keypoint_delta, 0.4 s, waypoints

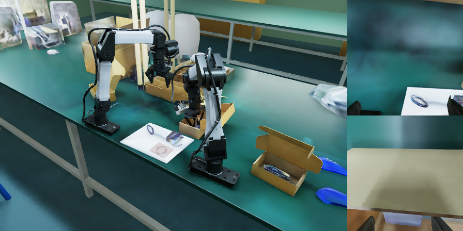R 107 745 1055, 7 98 -20, 54 13 83, 59. L -73 609 1237, 1 100 4, 87 1 -49, 91. Camera 785, 0 55 84, 100 0 0

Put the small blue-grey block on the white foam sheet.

R500512496502502504497500497 L500500500505500498497500502
